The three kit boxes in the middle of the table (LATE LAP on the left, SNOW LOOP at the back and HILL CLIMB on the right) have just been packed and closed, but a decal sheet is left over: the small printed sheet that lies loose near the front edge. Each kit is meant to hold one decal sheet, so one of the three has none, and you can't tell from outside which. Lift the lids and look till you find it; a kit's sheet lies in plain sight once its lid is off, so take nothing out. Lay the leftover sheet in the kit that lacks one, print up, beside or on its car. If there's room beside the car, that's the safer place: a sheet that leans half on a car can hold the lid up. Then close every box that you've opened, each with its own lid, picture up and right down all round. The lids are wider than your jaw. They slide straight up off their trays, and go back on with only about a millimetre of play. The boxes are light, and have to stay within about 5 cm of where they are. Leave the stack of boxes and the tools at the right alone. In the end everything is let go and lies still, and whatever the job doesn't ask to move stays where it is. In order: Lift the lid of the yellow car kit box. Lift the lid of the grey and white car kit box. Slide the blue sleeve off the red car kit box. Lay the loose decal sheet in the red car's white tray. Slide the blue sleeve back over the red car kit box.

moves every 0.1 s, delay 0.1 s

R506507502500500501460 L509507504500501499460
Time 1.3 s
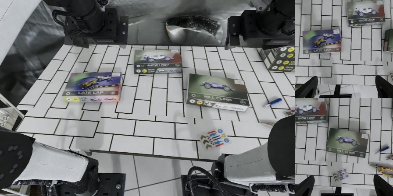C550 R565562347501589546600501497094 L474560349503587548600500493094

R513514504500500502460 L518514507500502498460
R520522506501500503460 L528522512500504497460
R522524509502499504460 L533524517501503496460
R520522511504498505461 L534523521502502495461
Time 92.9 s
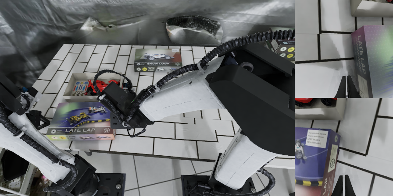C550 R477628335469583546595526516004 L408631334528585545596475488003

L503494505504501499500
L503494505504501499500
L503494504504501499500
L502495503503501499500
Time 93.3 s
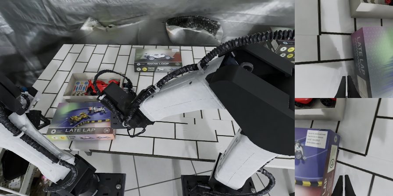C550 R478629335470583547595526516004 L408630334528584546596475487003

L502496502
L501497501
L501497501
L501497501
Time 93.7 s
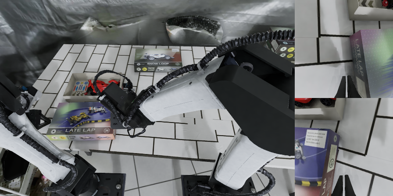C550 R478629335470583547595526516004 L408630335529583547596474487003

R497500500499500500531 L504494500501501500531
R494500500499500500531 L508492500501501500531
R493500500500500500517 L510492500501501500516
R491497501 L510492500
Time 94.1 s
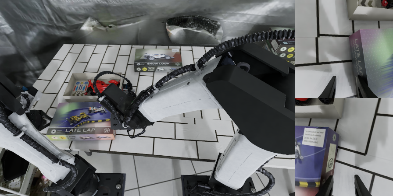C550 R478630334471584546596525516034 L409630335530583547596473487034

R485490503501499504500 L513491500500501498500
R478485504501498508500 L518492499499501495500
R471479504502496511500 L524493497498501492500
R466476504502495514500 L529493495498501489500
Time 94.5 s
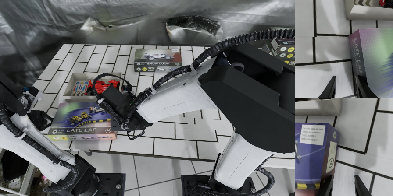C550 R478631334472584546596523515034 L410630334529583547596474486034

R462474504502495515500 L532493495497501488500
R459471503502494517500 L535492494497502486500
R456469504503493518500 L537492493496502485500
R455469503503493518500 L537492493496502484500
R455466504503493519500 L537491493497501485500
R454463505504493520500 L536489494497501486500
R453460505504493520500 L536488494497501486500
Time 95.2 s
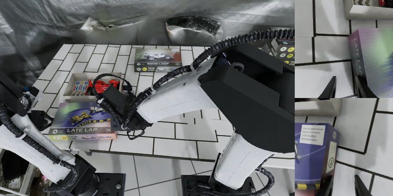C550 R478631334472584547596523515034 L410630334529583547596475486033

R452457505505493521500 L536488494497502486500
R452456506505493521500 L536489493497501486500
R452457506505493521500 L536490493497501486500
R452457506505493521500 L536490493497501485500
